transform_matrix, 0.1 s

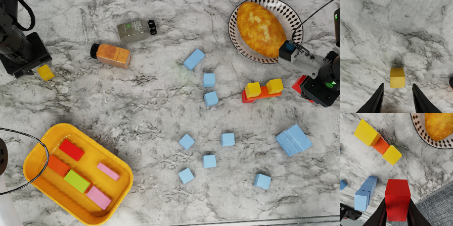R 350 -333 130, 7 0 -100, 73 -69 5, 29. L 480 322 52, 6 -1 -100, 47 -88 4, 49. Camera 152 -3 749, 25 -1 -97, -6 -100 0
right matrix: 0.685 0.725 0.068 0.350 0.727 -0.687 -0.005 -0.333 0.043 0.053 -0.998 0.130; gripper: 0.029
left matrix: 0.878 0.475 0.059 0.480 0.476 -0.879 -0.014 0.322 0.045 0.041 -0.998 0.052; gripper: 0.049

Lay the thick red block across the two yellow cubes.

right matrix: 0.474 0.878 0.071 0.358 0.880 -0.475 -0.009 -0.312 0.026 0.067 -0.997 0.141; gripper: 0.000
left matrix: 0.878 0.474 0.061 0.480 0.476 -0.879 -0.015 0.322 0.047 0.042 -0.998 0.052
